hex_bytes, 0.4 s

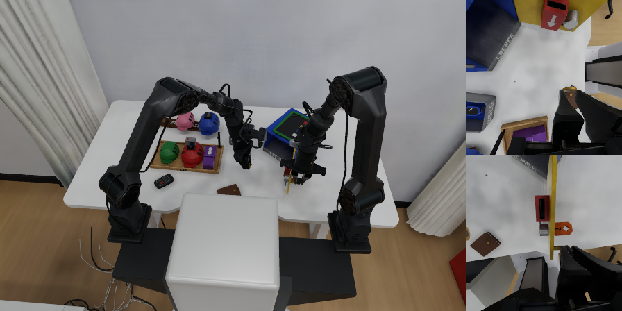R 222 872 669, -1 100 1, 97 1 -25, 14. L 47 878 747, 25 94 -25, -17 -21 -96, 25. Camera 983, 0 74 67, 100 0 0

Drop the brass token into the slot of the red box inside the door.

800800800800800800ED39E6799838871A1389BDB5
